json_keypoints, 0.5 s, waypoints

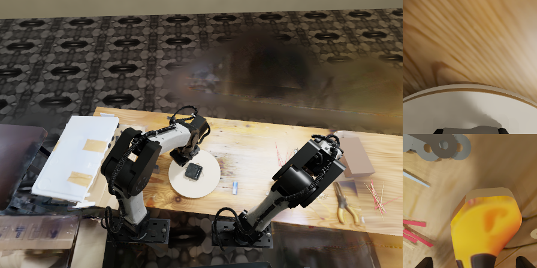R 194 -372 24, -6 16 -98, -91 -42 -2, 62. L 275 43 26, 11 11 -99, 72 -70 0, 40. Camera -119 -32 881, 52 1 -86, 4 -100 1
{"right": {"points": [201.1, -391.9, 142.2, 231.1, -354.9, 24.7, 156.7, -389.5, 23.4]}, "left": {"points": [262.8, 29.6, 144.8, 296.9, 22.4, 26.1, 253.9, 64.2, 26.4]}}

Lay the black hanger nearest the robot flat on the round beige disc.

{"right": {"points": [199.5, -392.0, 130.8, 223.5, -352.0, 13.7, 153.6, -384.5, 13.6]}, "left": {"points": [261.2, 30.2, 142.9, 279.3, 37.6, 24.1, 264.8, 51.5, 24.4]}}
